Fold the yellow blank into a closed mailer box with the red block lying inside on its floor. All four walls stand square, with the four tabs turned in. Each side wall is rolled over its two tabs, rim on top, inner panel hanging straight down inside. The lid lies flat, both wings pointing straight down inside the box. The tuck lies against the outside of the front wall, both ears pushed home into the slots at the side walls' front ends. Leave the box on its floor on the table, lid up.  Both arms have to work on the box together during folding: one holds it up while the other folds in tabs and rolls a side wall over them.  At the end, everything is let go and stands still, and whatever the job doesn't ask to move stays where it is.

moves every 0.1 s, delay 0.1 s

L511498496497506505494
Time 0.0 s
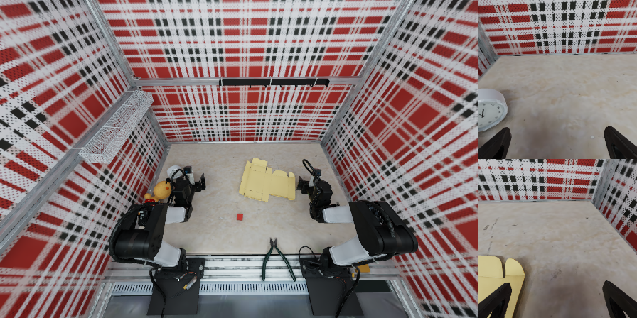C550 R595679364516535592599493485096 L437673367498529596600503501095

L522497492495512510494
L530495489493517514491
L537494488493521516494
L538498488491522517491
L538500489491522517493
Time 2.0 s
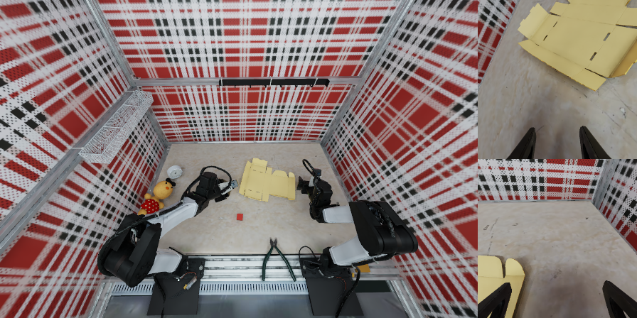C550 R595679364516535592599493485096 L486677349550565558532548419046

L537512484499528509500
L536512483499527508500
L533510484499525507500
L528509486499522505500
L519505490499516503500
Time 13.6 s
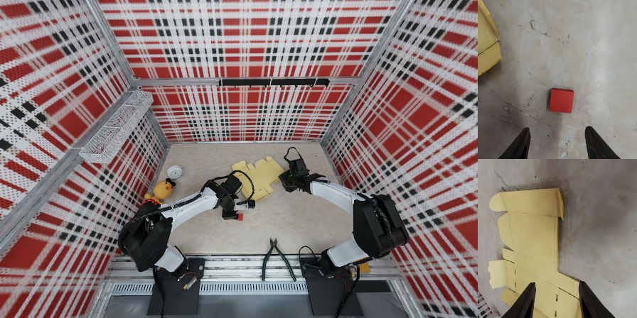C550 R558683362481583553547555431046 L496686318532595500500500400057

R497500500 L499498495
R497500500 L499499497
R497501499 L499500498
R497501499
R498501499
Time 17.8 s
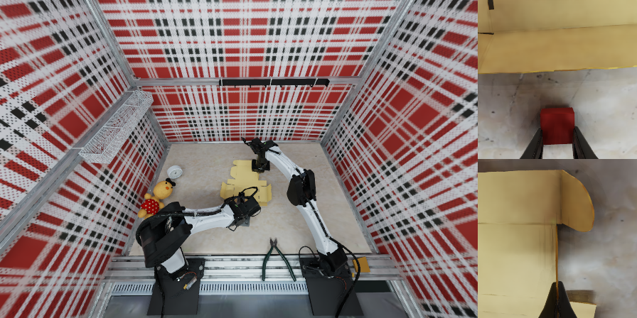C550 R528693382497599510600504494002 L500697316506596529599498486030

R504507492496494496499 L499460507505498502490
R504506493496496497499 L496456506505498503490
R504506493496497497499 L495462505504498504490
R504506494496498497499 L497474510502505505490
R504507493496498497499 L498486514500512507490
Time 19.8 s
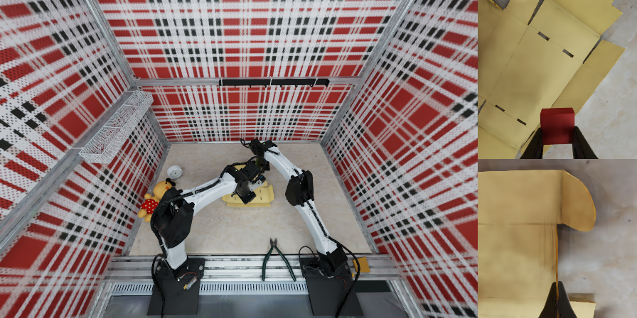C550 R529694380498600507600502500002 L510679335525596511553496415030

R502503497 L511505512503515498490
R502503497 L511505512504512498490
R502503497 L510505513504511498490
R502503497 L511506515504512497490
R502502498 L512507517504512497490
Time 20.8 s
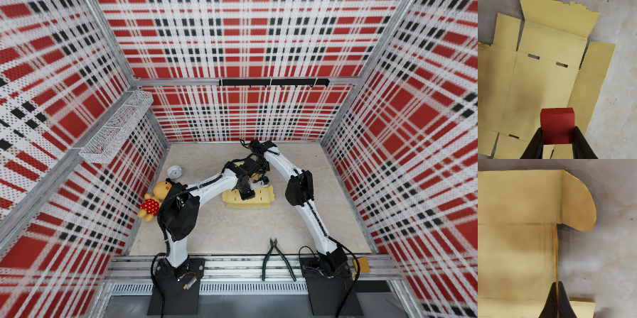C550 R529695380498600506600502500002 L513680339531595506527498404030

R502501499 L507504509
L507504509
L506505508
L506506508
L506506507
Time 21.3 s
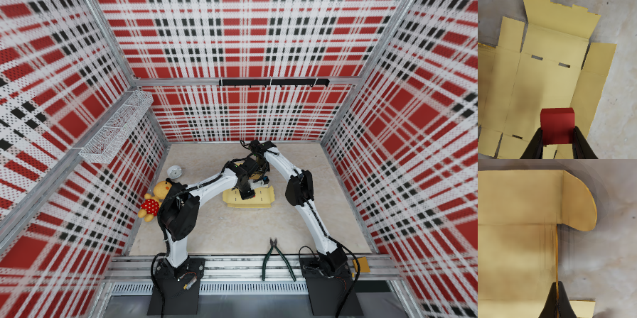C550 R529695379499600505600501501002 L513680339532595507527498404030

L506506507
L506506507
L506506508
L506506507
L505505506
L504502506
L504502506
L504502506
L504502506
L504502506
L504502506
L504502505
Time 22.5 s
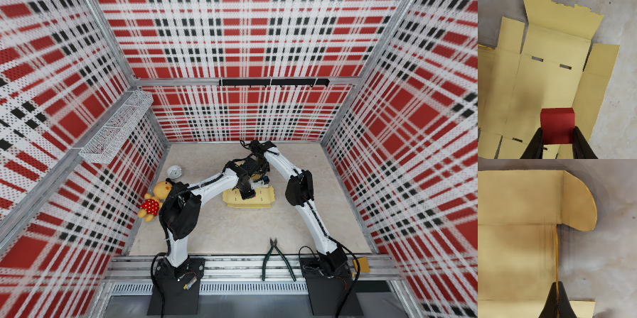C550 R529695379499600505600501501002 L514681340531595507527498404030

L502501503
L501501502
hold
hold
L500512504501493500490
L500524506501486501490
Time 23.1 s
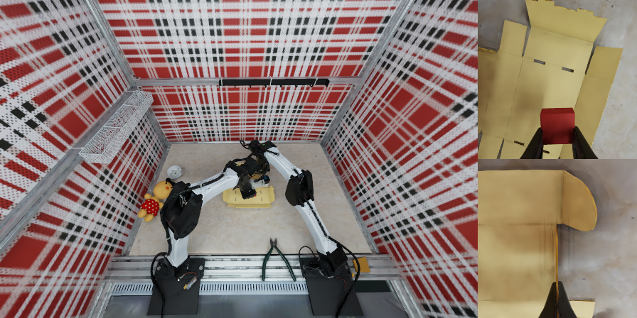C550 R529695379500600505600500501002 L515682341532594508527499404030

L499536507500480501490
L497544506499477502490
L497536505500482501490
L500524504501488500490
L502515502502493500490
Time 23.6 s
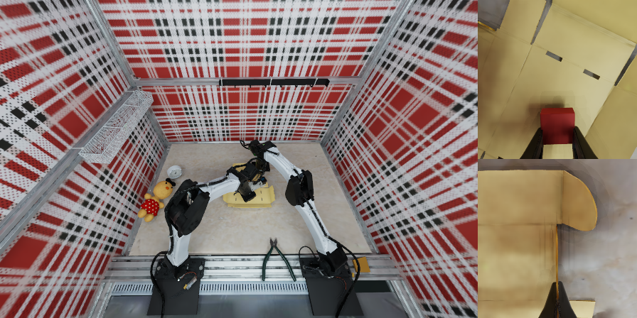C550 R529695379500600506600500501002 L514693344529595513545498411030

L502513501501496500490
L499513497500497501490
L497512495499498502490
L496510494499498503523
L497508494499499503523
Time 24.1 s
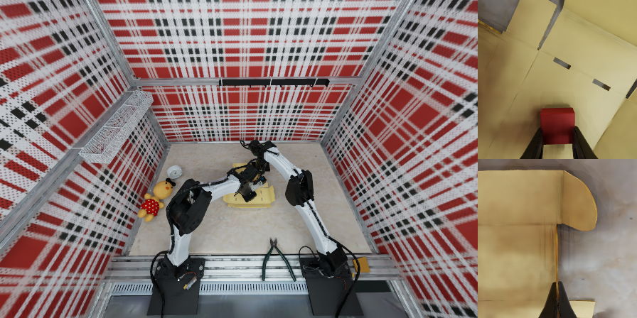C550 R529695379500600506600500501002 L515695345531594516548499412033

L497508494499499503515
L497508494
L497508494
L497508494
L497496494
L497485495
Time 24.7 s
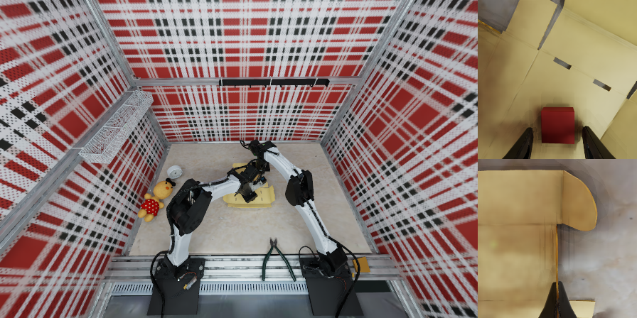C550 R529695379500600506600500501002 L515695345531594516548499412051

L496473495
L498462498
L496465500501491498493
L492471500502483496493
L489479499501477494489
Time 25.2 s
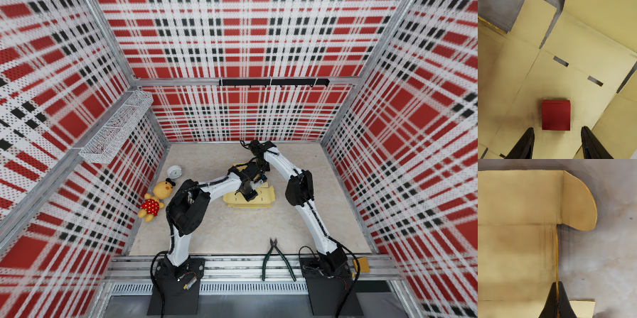C550 R529695379500600506600500501002 L515691345528595515552498414047

L488486500501474493492
L489490503502472492488
L491490506503471490492
L492489508504471489489
L493488509504471488492
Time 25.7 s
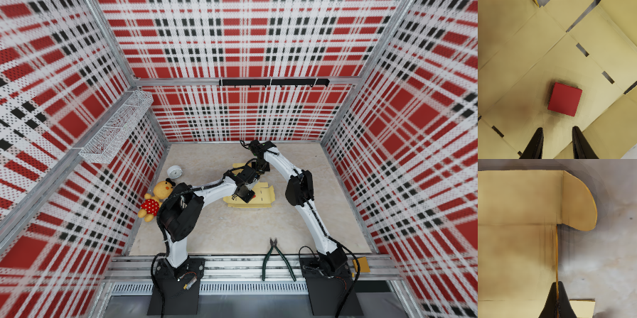C550 R529695379500600506600500501002 L510691343527594521574493433029

L493489510504471487488
L492490511505470487492
L492492511505471486494
L493493512505471486500
L493494512505471485500
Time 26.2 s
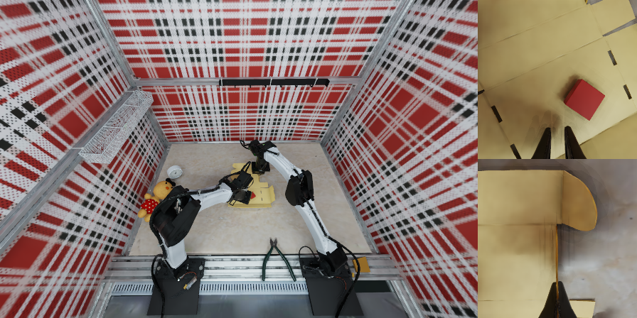C550 R529695379500600506600500501002 L506694343528591531591485461015

L493494513505471485500
L492495513505471484500
L492495513505471484500
L494498513505478488500
L495504512504485492500
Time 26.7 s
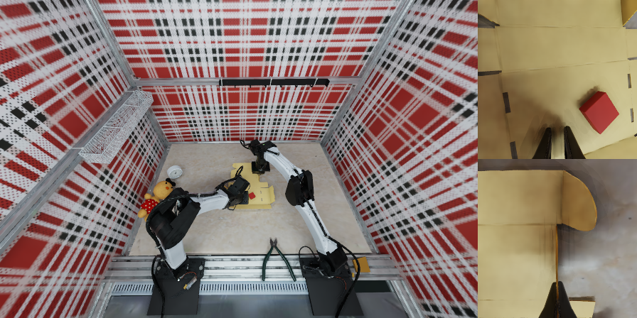C550 R529695380500600506600500501002 L504697344531586541595471490015

L495510510503491496500
L495515508502495499500
L494521506501496501500
L491526503499497503500
L488526499497497504500
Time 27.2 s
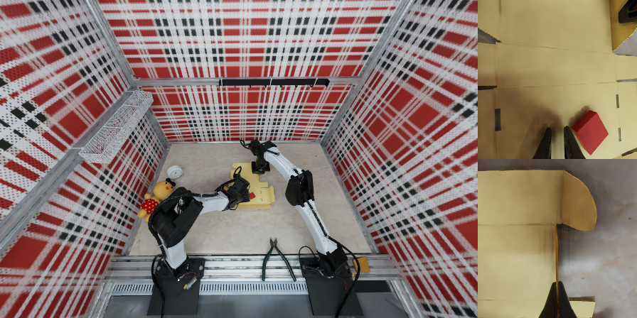C550 R529695380500600506600500501002 L507697348535580549593462495015

L485526494495497505500
R500495498506500501499 L482527490493497507500
R500489497512500502499 L481527489493498507500
R500482495515500501499 L481527488492498508500
R497478496516499500499 L480527488492498508500
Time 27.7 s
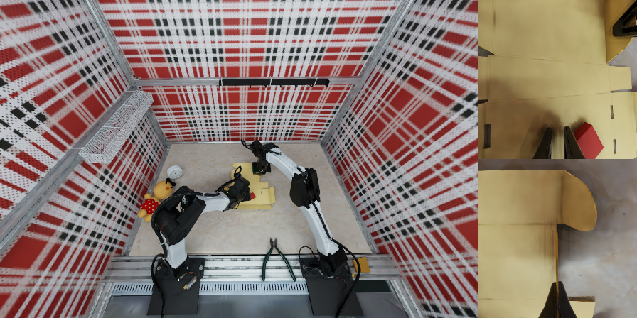C550 R530693378498599512600502499002 L509697351537577552591460494014

R495479494516498498499 L479527487492498508500
R495480492515498498499 L479527487492498508500
R495481490515498498499 L479527487492498508500
R495482488515498498499 L479527487491498508500
R495488492511499498499 L479527487491498509500
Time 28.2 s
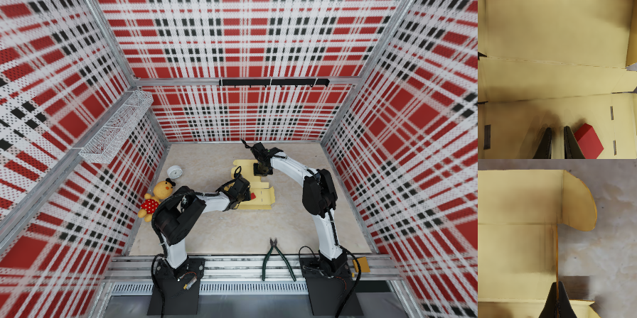C550 R530686374498596529600502500002 L509697351537576553591459494014

R495490492510499498499 L479527487491498509500
R496493493509499498499 L479527487491498509500
R497493491510499499499 L480527487491498508500
R496494494508499499499 L479527487491498508500
R496495494507499499499 L479527487491498509500
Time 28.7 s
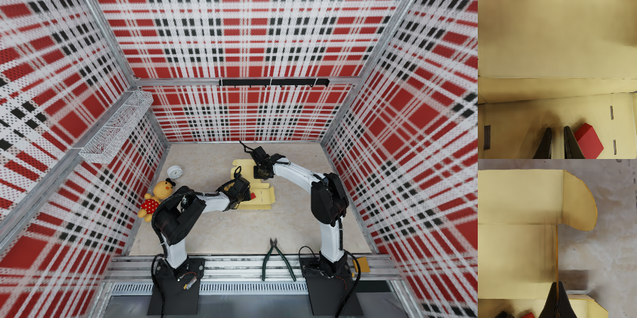C550 R530683370499592539600501500002 L509697351537576553591459494014

R497496494506500498499 L480527487491498509500
R497496492507500498499 L479527487491498509500
R497496491507500498499 L479527487491498509500
R497496491507499499499 L480527487491498508500
R497497494505499499499 L480527487491498508500
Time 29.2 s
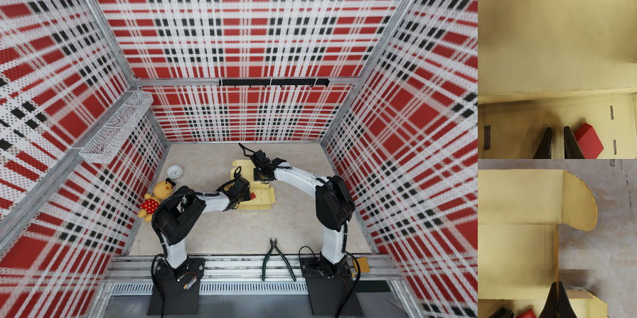C550 R530681368500589545600500500002 L509697351537576553591459494014

R497498497503499499499 L480527487491498509500
R497498498 L480527487491498509500
R497498498 L479527487491498509500
R497498498 L480527487491498508500
R497498498 L480527487491498508500
R497498498 L479527487491498509500
R497498499 L479527487491498509500
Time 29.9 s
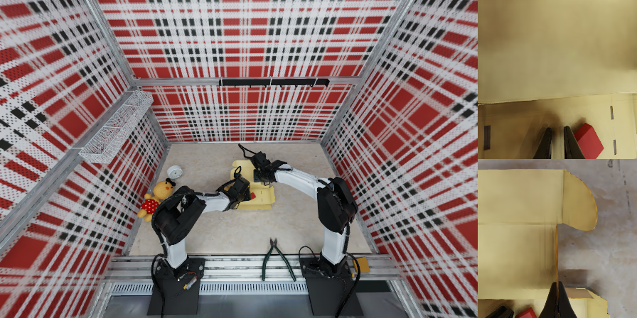C550 R530681367500588547600500500002 L509697351537576553591459494014

R498498499 L480527487491498509500
R498499499 L480527487491498509500
R498499499 L479527487491498509500
R498499499 L480527487491498508500
R498499499 L480527487491498509500
R498499499 L480527487491498509500
R498499499 L479527487491498509500
R498499499 L479527487491498509500
R498499500 L480527487491498509500
L480527487491498509500
L480527486491498508500
L480527486491498509500
L480527486491498509500
L480527486491498509500
L480527487491498509500
L480527486491498509500
L476513481491498509500
L473499475491498509500
L470486470491498508500
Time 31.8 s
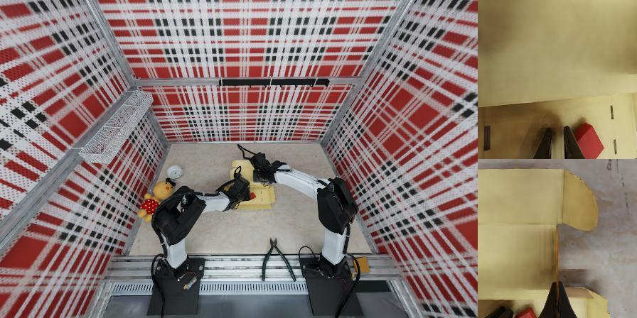C550 R529681367500588548600499501002 L508697350537577552592460495014

R502499502 L470474468493498507500
R506500504501503500499 L476461473497498504500
R506501504501503500499 L480455477499498503500
R506501504501503500499 L484469480502505506500
R506502504501504500499 L488483484505513509500
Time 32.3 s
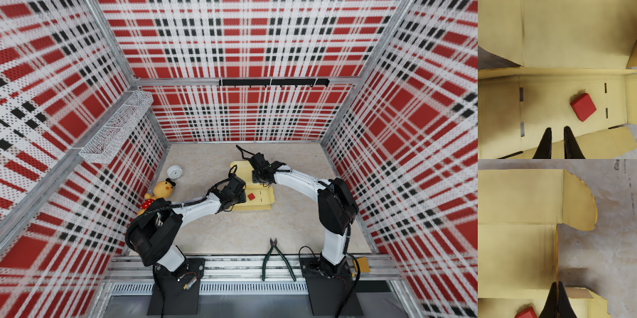C550 R528680366498588548600500504002 L501685341533581548593464497014

R506503504500504500499 L490492488508519510505
R506503504500504500499 L491496488510522511505
R506503504500504500499 L493493489512524511506
R506503504500504500499 L497489492514525509500
R506503504500504500499 L500487493515526508500
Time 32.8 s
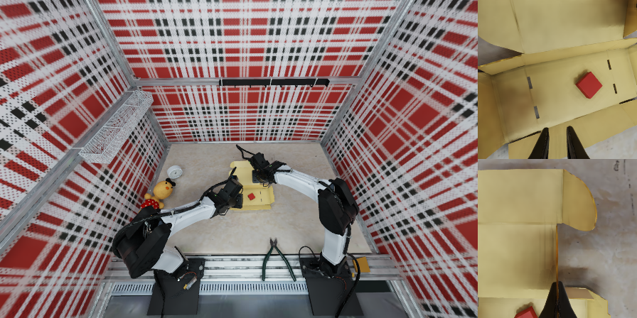C550 R528680366498587548600500504002 L497685336533582547594477475020

R505503503500503499499 L501487493515526508500
R504503502 L502488494516526507505
R504503503 L502488494517526507505
R503503503 L502489494517526507506
R503503503 L503488494517526507500
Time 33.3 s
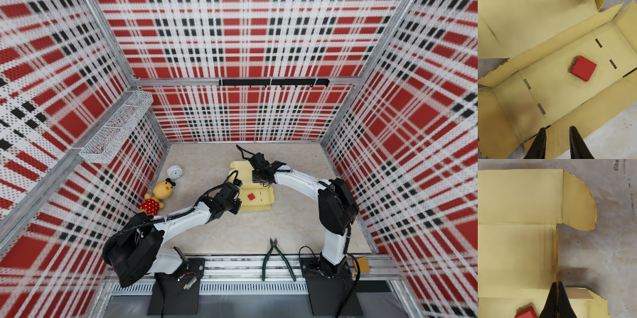C550 R528680366498588548600500504002 L496684333537580548584493447026

R503503503 L504487495518526507505
R503503503 L504488495518526507500
R503503503 L504489494519526507500
R503502503 L504490494519525506500
R503503503 L504490494519525506505
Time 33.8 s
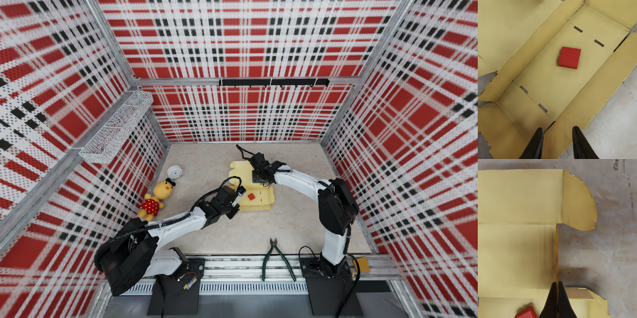C550 R528680366498588548600500503002 L495685330541577548565513425031

R503503502 L505489494519525506505
R503504502 L505489495520525506500
R503504502 L505489494520525506500
R503504502 L505491494521525506500
R503504502 L505491495521524506500
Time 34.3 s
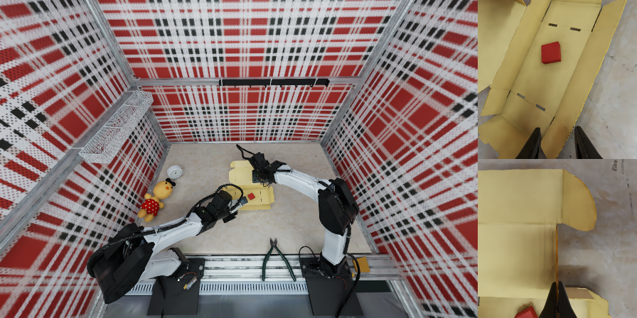C550 R528680366499587549600500503002 L494686327546574549539533414035

R503504502 L506491495521524506500
R503504502 L506491495521523506500
R501504501 L507489497517518503500
R500504500 L506490496517518503500
R500504500 L506490496518518503500
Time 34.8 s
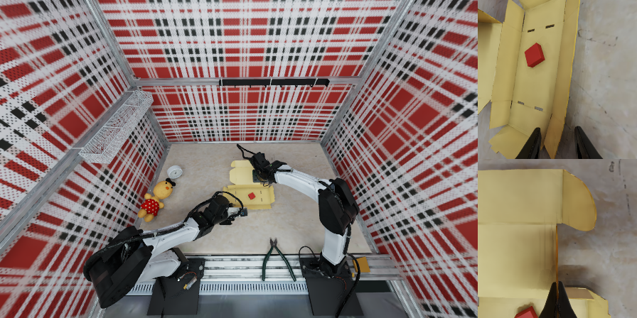C550 R529680366499587549600499502002 L494688324550570550512552415035

R500504500 L506490496515516502500
R500504500 L506489498511511500500
R500504500 L508487500508507497500
R500504500 L507487500506505496500
R500504500 L506489499504504496500
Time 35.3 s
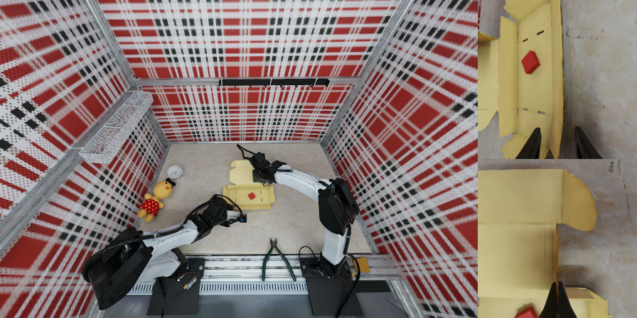C550 R529680366500587549600499502002 L494688323553568551499561421035

R499503500 L505490499503503496500
L505490499503503496500
L504490499503502496500
L504490499503502496500
L504490499503502496500
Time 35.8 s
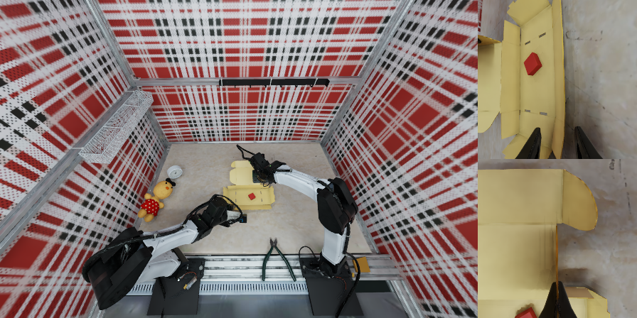C550 R529681366500588548600499502002 L494688323554567551498561421036

L504490499503502496500
L504490499503502496500
L504491500503502497500
L503495500502502498500
L502498500
hold
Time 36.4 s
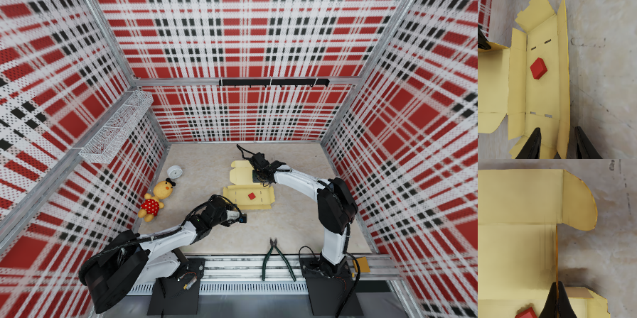C550 R529680366500587549600499502002 L495686323556564552499563423036

hold
hold
L506506503
L512511507
L517516510
L520515513
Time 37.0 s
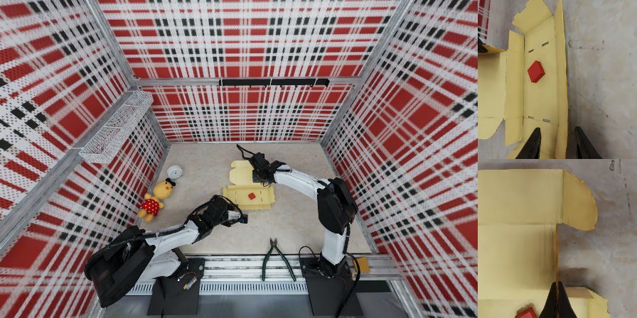C550 R529680366500587549600499502002 L497689323557565550497563422036

L519507517502498498500
L517501519503497497500
L512497518504496496500
L509497514503496497500
L506497514496497497485
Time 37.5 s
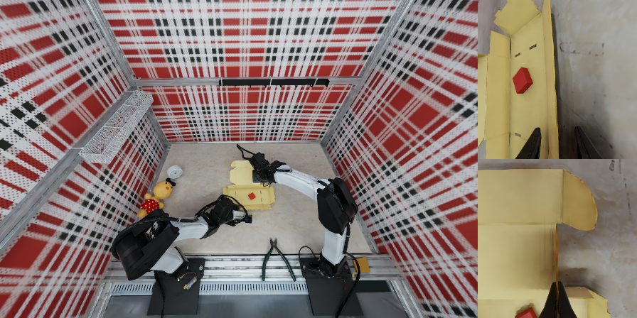C550 R529680366500587549600499502002 L501694326557566549495562422036

L505498515490499496485
L503499514483500495485
L499505510478501495493
L498509503474502496492
L498510499472503496495
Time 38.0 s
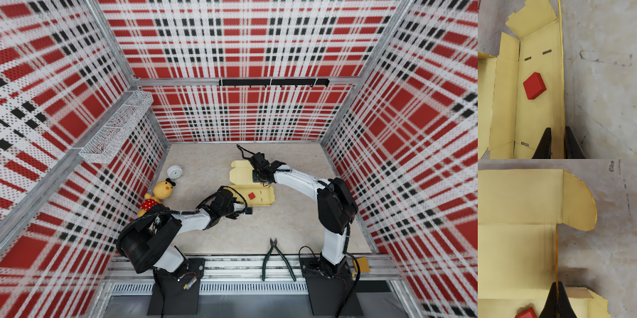C550 R529680367500587549600499502002 L503692331562567542499553415014

L498509498471503495500
L498508497471503495500
L497508497471502495500
L497508496471502495500
L497507495471501494500
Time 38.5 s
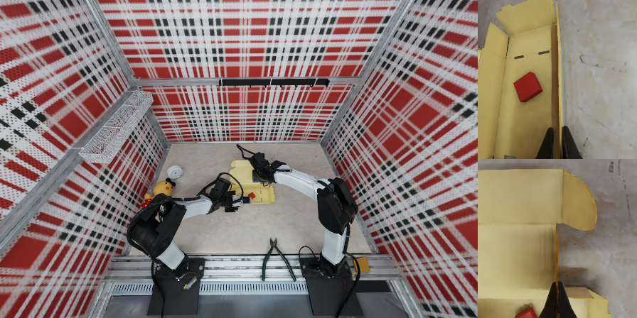C550 R529680367500587549600499502002 L504693334568571519499527404011

L496506495470501494500
L496505494477500496500
L497504493484500498500
R501501499 L497504492489500500489
L497504494491499500489
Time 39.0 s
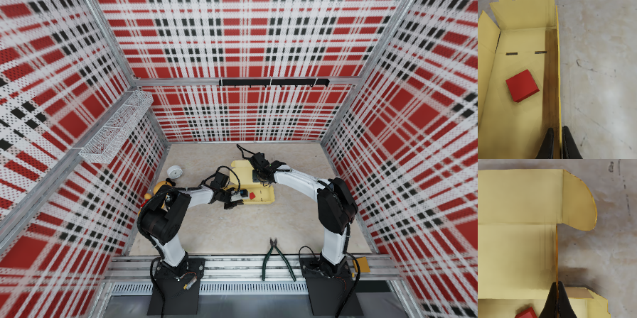C550 R529680367500587549600499502002 L503694334573569503498506400007

L497503496493499500500
L497504497494500500500
L498504497494500500500
L498503496494500500499
L498504497494500500499
R499501499500500500534 L498504497494500500499
R500501499500500500534 L498503497494500500499
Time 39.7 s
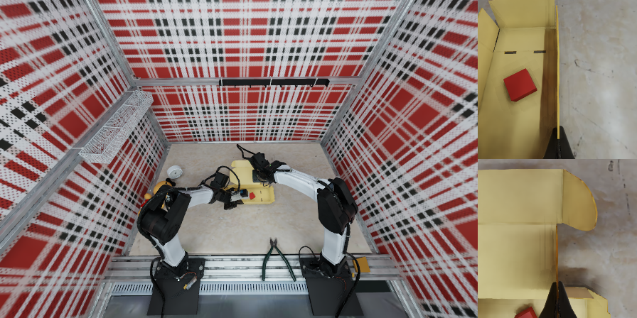C550 R529680366500587549600499501007 L503694334573569502499504400002

R500499498500500500522 L498503497494500500499
R500496497 L498504497494500500499
R500490494 L498504497494500500499
R501484491 L498504497494500501499
R501477489 L498504497494500501499
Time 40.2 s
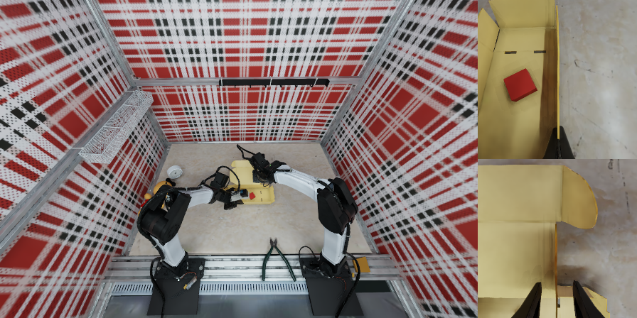C550 R529681366501588548600498501034 L503694334573569502499504400002

R499469487 L498504497494500501499
R497462487503500502500 L498504497494500500499
R497458488504501503500 L498504497494500500499
R510463484499501506492 L497498498489500500499
R524470478493501508492 L497493499484499501499
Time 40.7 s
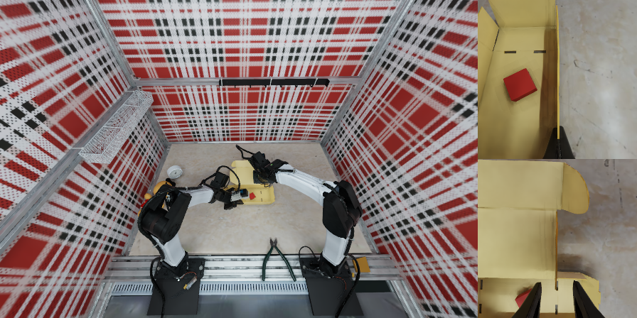C550 R529675361501589546600497503033 L503694333573569500499502400002

R526477479491501508495 L497492499484499500499
R530487474486501509490 L496490497481499500499
R528495468483499510490 L495489494476499501499
R524501460480498512487 L495488494474499501499
R520500458479499514491 L494488493474499501499
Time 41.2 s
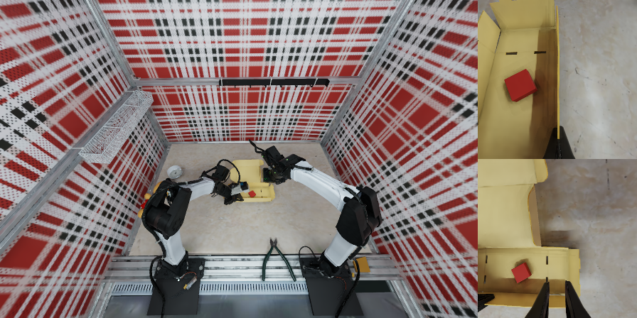C550 R539669355492594533600508500016 L504688337573568491500487401002

R510502458480499515486 L494492489478499501499
R504506458480499516491 L494496487482499501499
R497511457480499516500 L495499487486500500499
R493511461482500515500 L496500490489500500499
R491506468486500513500 L496501494492499500499
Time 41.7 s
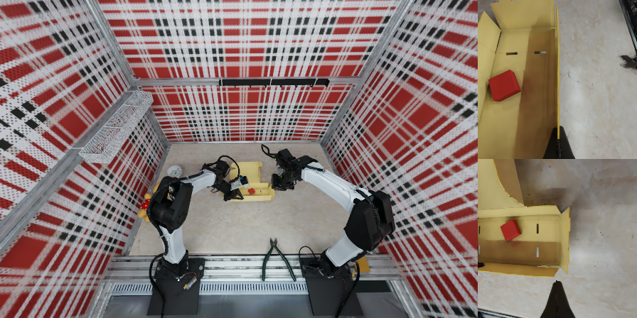C550 R544673342477597509597523495000 L503685336573566481501471404002

R490503475490501512500 L497501495494499500499
R491501480493502510500 L497501495494499500499
R492501483494503509500 L497501496494499500499
R492499487496503508500 L497501496494499500499
R493498490497503507500 L497501496494499500499
